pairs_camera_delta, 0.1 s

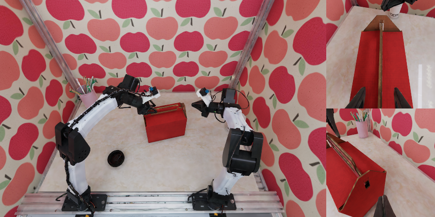R 169 -20 856, -79 -13 60, 52 -66 54, 0. L -47 0 818, 74 29 60, 22 74 -63, 39. Camera 861, -2 -65 -76

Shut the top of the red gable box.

R: rotation rx=-0.1 ry=+0.0 rz=+0.1 | L: position x=-15 y=-15 z=-25 rotation rx=+0.0 ry=+0.3 rz=-0.7 grip=+1
